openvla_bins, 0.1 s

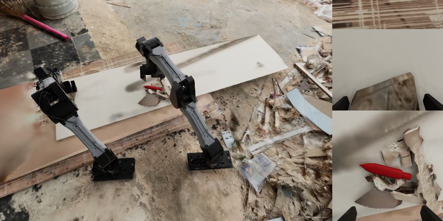R -71 -171 973, -3 41 91, 100 -4 5, 80. L -578 -119 1049, -13 -2 99, 95 -28 12, 94. Camera 891, -1 -47 -88

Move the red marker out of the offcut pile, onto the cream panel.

128 128 128 128 128 128 215 130 125 119 123 128 127 255
